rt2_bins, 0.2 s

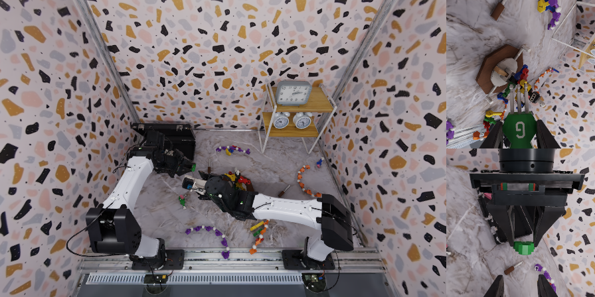R 252 141 239, 75 57 -33, 61 -40 68, 30. L 317 186 215, 28 -69 -67, 58 -43 69, 33. Camera -129 62 879, 64 -2 -77, 0 -100 2

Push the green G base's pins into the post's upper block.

0 129 128 128 128 128 128 173 128 128 128 128 128 128 255
